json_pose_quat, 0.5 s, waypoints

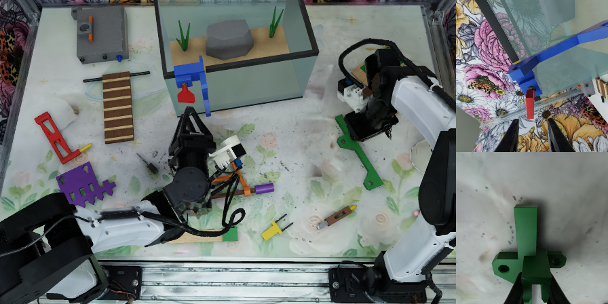R 345 -297 31, 1 1 -100, 43 -90 0, 23. L 315 97 187, 99 13 -1, -7 44 -90, 31. Camera -1 3 844, 34 2 -94, 1 -100 -2
{"right": {"position": [0.345, -0.297, 0.031], "rotation": [0.003, -0.976, -0.219, -0.004], "gripper": 0.023}, "left": {"position": [0.315, 0.097, 0.187], "rotation": [0.622, -0.414, 0.576, -0.331], "gripper": 0.031}}

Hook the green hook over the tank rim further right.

{"right": {"position": [0.343, -0.297, 0.078], "rotation": [0.004, -0.976, -0.219, 0.001], "gripper": 0.000}, "left": {"gripper": 0.032}}
